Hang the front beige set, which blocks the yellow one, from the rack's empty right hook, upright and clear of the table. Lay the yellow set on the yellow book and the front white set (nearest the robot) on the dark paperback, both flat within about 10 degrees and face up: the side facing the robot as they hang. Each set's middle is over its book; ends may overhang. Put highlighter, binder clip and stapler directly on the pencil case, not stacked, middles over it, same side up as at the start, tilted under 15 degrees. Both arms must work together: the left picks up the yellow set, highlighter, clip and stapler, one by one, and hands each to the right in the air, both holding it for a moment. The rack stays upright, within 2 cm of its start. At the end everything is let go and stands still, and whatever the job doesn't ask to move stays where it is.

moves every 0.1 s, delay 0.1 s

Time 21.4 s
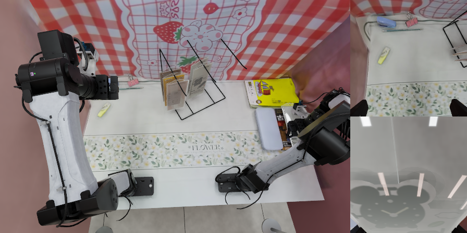C567 R634690309505598480600496504084 L440623327501589545600498501095

R493511488494500505500
R492511487494500505500
R491511487493500505500
R491511487493500505500
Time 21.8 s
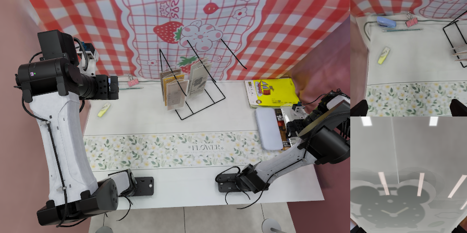C567 R634692309505598481600495503084 L440623327501589545600498501095

R490509487493500505500
R490506487494500505500
R490505487494500505500
R490504487494500505500
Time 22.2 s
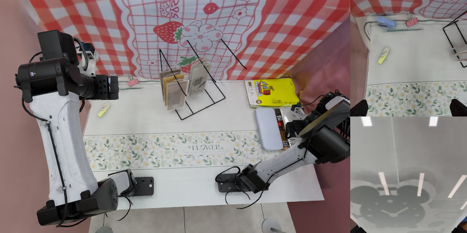C567 R634694309505598481600495504084 L440623327501589545600498501095

R490503487494500505500
R490503487493500505500
R489503487493500505500
R490503487493500505500
R490503487494500505500
R490503487494500505500
R489503487494500506500
R489503487494500506500
R489503487494500506500
R489503487494500506500
R489503487494500506500
R489503487494500505500
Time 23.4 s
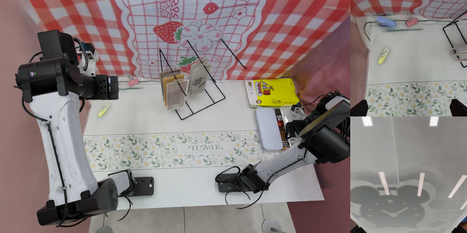C567 R634694309505598480600495504084 L440623327501589545600498501095

R490502489494500505500
R493501492496499503500
R496500494497499502500
R497500496
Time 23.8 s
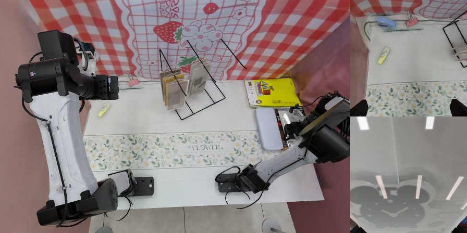C567 R632695307502597477600499504084 L440623327501589545600498501095

R497500496
R497500496
R497500496
R497500496
R497500496
R497500497
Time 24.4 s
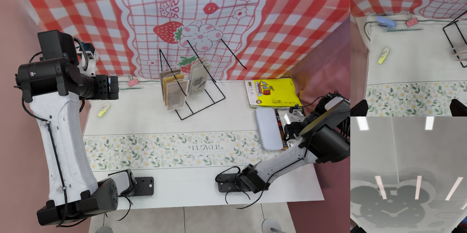C567 R632695306502597476600499504084 L440623327501589545600498501095

R498500498
hold
hold
hold
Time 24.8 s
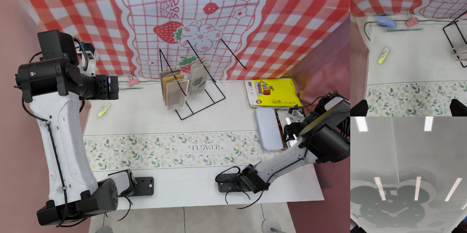C567 R632695306501597475600500504084 L440623327501589545600498501095

R500500501500500500514
R500500501500500500512
R500500501500500500509
hold
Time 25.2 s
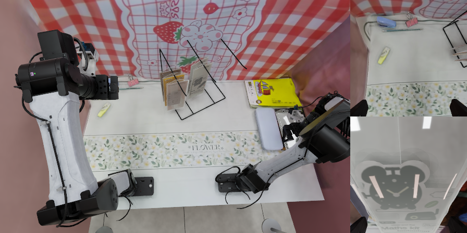C567 R632695306501597475600500504094 L440623327501589545600498501095

R500497501
R501494501
R501482501
R502470502
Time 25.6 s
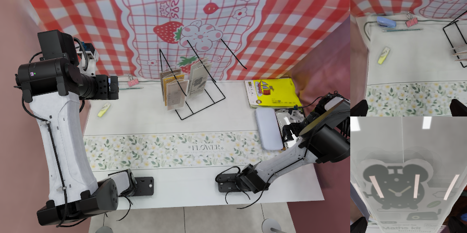C567 R631694305500597474600501504094 L440623327501589545600498501095

R503457503
R503449503502500498500
R494453503503500498500
R486461503504500498500
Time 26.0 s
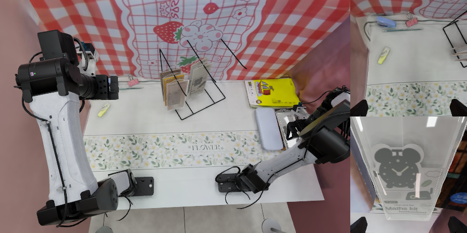C567 R632686306500596474600502504094 L440623327501589545600498501095

R468464505507499500500
R454462510510499500500
R448462512512499501500
R450465513512500502500
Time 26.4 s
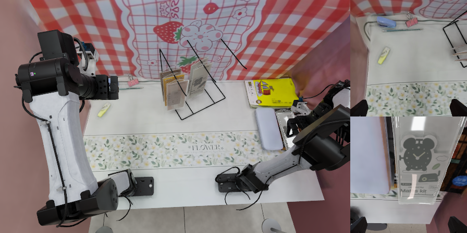C567 R624675307502597477600500508094 L440623327501589545600498501095

R454470512512502503500
R466480508509503503500
R465481508509503503500
R463479509510502502500
